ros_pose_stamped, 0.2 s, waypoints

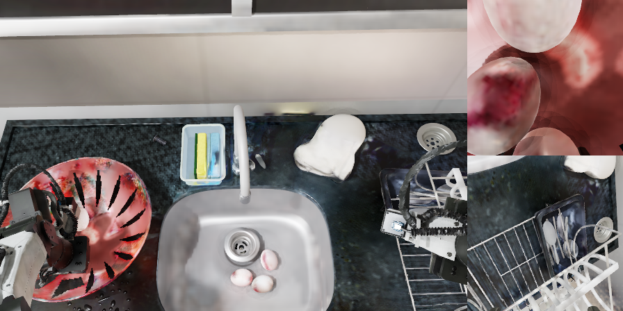R 276 -283 312, 47 -3 -88, 85 -26 46, 56. L 328 350 30, 14 -1 -99, 4 -100 1, 39. Camera 77 19 912, 49 0 -87, -2 -100 -1
right_pose: {position: {x: 0.2759, y: -0.2826, z: 0.3124}, orientation: {x: 0.772, y: 0.588, z: 0.183, w: 0.158}}
right_gripper: {position: 0.0558}
left_pose: {position: {x: 0.3277, y: 0.3495, z: 0.0296}, orientation: {x: 0.997, y: 0.022, z: 0.072, w: 0.005}}
left_gripper: {position: 0.0393}

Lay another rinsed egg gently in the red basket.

right_pose: {position: {x: 0.2757, y: -0.2826, z: 0.3127}, orientation: {x: 0.772, y: 0.588, z: 0.183, w: 0.158}}
right_gripper: {position: 0.0560}
left_pose: {position: {x: 0.3277, y: 0.3495, z: 0.0295}, orientation: {x: 0.997, y: 0.021, z: 0.072, w: 0.005}}
left_gripper: {position: 0.0364}
